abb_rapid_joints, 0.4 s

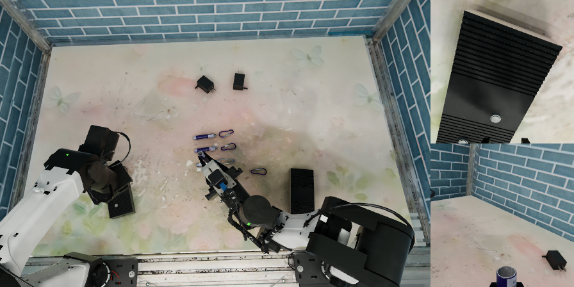R joints 61 101 23 82 25 -14, 259 17 165, 81 59 4, 57 -79 21, 12. L joints -13 80 48 -57 1 -48, 214 251 61, 2 -2 -100, 57 -82 3, 21. Camera 52 -13 828, 35 0 -94, -3 -100 -2
T_ROB_R: MoveAbsJ [61.1,101.3,23.1,81.7,24.8,-14.3], vmax, fine, tool0;
T_ROB_R: g_MoveTo 11.9;
T_ROB_L: MoveAbsJ [-13.1,79.7,48.1,-56.6,0.8,-47.9], vmax, fine, tool0;
T_ROB_L: g_MoveTo 20.8;

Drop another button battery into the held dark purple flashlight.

T_ROB_R: g_MoveTo 0.0;
T_ROB_L: MoveAbsJ [-13.1,80.2,47.2,-56.4,-0.5,-47.5], vmax, fine, tool0;
T_ROB_L: g_MoveTo 21.0;
